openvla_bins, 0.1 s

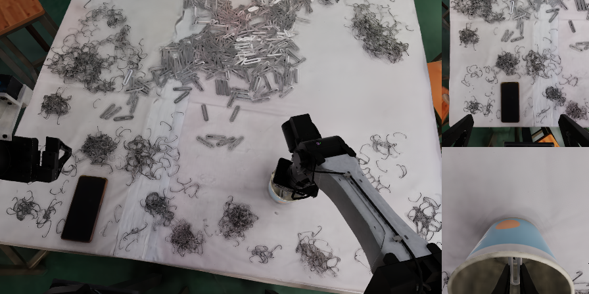R 173 98 723, -2 35 94, 94 32 -10, 12. L -314 4 488, 4 -10 99, 99 14 -2, 95. Camera 761, 1 -35 -93

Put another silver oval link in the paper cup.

128 129 129 127 128 128 27 128 128 128 128 128 128 255
